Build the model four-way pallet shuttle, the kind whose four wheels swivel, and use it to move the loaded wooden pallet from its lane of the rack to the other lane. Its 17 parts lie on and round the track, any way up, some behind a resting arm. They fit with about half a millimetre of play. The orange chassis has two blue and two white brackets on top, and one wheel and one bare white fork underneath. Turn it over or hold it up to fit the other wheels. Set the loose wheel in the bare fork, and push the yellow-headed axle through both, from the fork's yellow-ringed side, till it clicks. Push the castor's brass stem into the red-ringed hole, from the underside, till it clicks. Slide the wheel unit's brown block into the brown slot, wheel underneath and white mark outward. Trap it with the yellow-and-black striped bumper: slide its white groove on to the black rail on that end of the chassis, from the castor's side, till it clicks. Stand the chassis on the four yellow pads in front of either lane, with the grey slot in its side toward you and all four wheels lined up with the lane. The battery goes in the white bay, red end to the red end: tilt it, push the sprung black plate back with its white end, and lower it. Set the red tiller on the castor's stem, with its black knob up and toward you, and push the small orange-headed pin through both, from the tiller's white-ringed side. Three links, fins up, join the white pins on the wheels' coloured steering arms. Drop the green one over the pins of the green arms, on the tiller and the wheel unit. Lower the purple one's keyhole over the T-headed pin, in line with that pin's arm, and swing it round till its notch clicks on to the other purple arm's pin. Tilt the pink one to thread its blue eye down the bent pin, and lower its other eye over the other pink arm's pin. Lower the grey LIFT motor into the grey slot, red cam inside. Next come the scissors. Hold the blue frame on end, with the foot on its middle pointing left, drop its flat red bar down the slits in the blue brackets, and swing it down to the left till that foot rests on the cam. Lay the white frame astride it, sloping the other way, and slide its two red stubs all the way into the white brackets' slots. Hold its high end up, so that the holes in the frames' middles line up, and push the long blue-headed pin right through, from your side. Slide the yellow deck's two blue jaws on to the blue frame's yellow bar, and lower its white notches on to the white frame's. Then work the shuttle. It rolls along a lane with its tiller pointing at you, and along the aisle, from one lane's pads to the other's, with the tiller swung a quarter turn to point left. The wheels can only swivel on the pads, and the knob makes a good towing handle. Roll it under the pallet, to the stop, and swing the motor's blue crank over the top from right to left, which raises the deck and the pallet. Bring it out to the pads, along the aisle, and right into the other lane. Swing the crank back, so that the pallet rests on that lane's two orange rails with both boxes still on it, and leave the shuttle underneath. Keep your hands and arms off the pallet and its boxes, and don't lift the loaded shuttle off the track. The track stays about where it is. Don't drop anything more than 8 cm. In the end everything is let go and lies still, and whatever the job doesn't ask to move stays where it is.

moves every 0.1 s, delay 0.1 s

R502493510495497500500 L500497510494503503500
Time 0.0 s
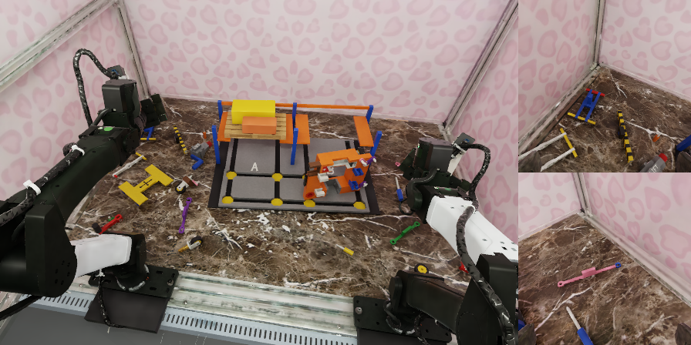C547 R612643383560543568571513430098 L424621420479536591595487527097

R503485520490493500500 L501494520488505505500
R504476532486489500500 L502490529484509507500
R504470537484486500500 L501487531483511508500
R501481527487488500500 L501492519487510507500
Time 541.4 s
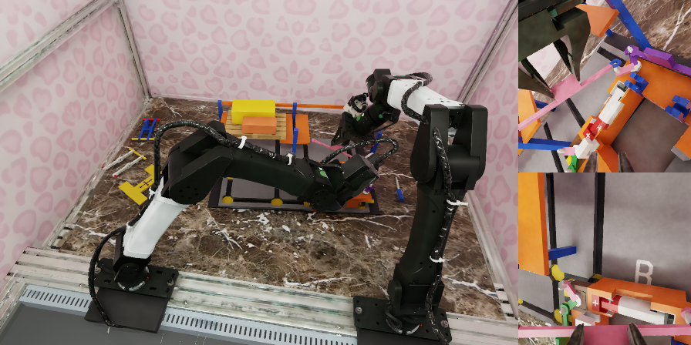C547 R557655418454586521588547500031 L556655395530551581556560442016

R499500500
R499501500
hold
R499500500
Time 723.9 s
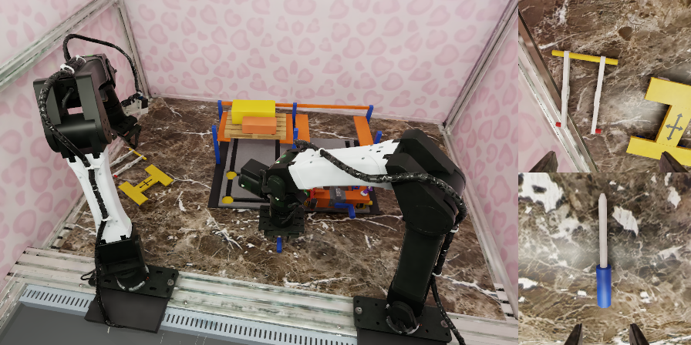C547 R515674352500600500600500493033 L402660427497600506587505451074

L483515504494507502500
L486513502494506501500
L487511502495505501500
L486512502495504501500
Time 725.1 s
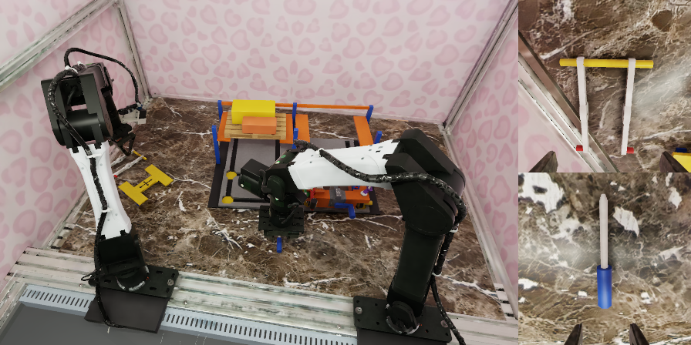C547 R515674352500600500600500493033 L395670431496600497581502441074

L495503496497501500500
L495503496497500500500
L495503496497500500500
L495503496497500500500
L495503497
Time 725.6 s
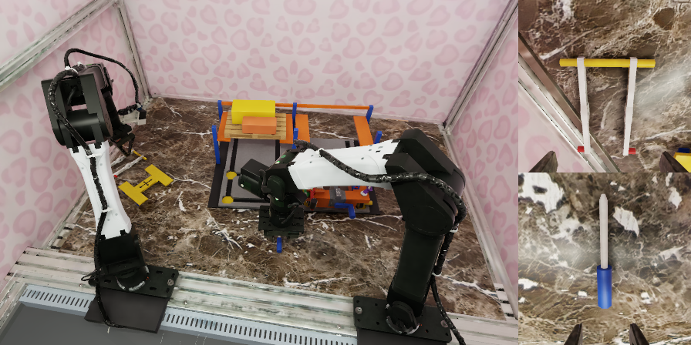C547 R515674352500600500600500493033 L394671431496600497580502440074

L497502498
L499501498
hold
hold
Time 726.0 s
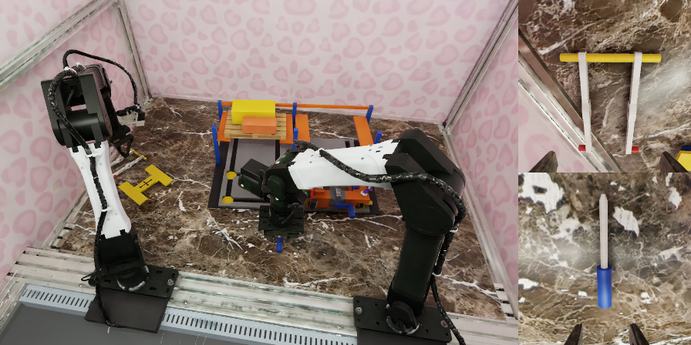C547 R515674352500600500600500493033 L393671430496600495580501440074

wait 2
L500510500
L499519499
L499522498
L499525497
L499523499
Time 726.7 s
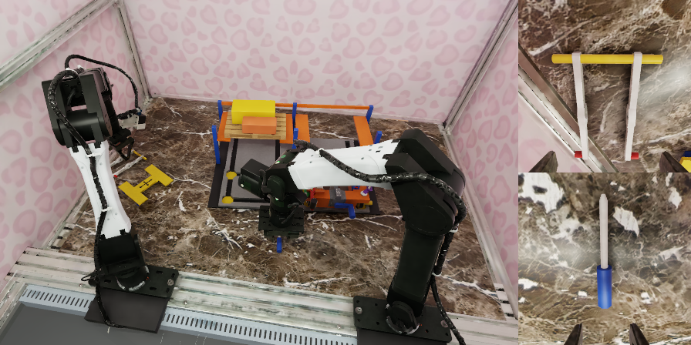C547 R515674352500600500600500493033 L393675430496600495580500440074

L499522499
L500518499
L500516499
L500514498
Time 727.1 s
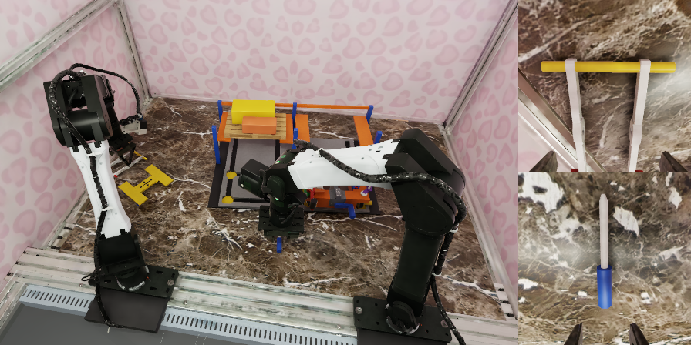C547 R515674352500600500600500493033 L393679430496600495580500440074

L500515497
L500514497
L500514497
L500515497
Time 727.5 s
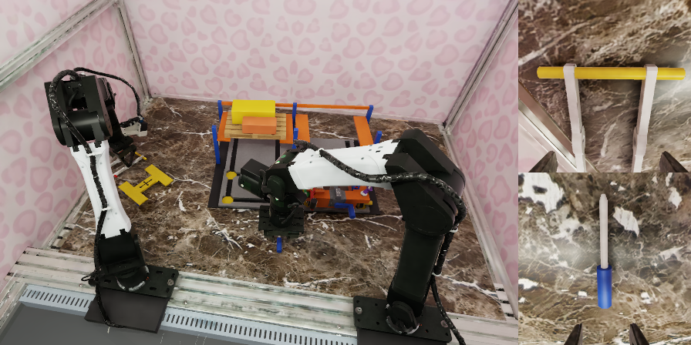C547 R515674352500600500600500493033 L393682430495600495580501440074

L501513496
L501510496
L501508496
L501507496
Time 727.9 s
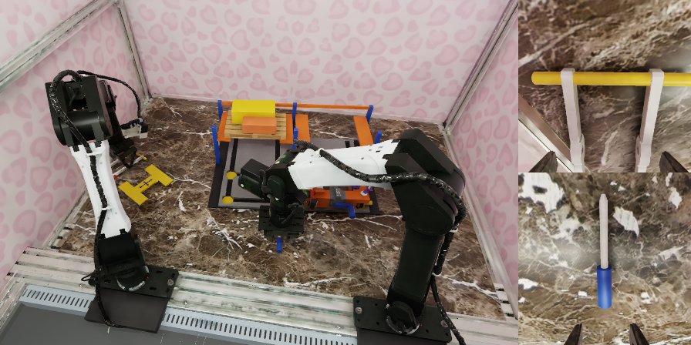C547 R515674352500600500600500493033 L392683430495600495580501440074

L501507496
L501507496
L501505496
L501503498
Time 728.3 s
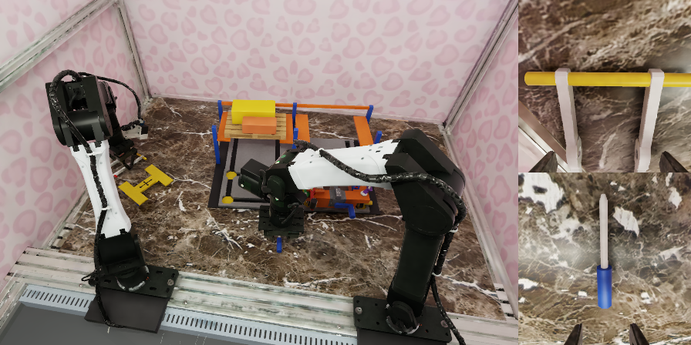C547 R515674352500600500600500493033 L393684429496600495580501440074

hold
hold
hold
L500500500499500500460
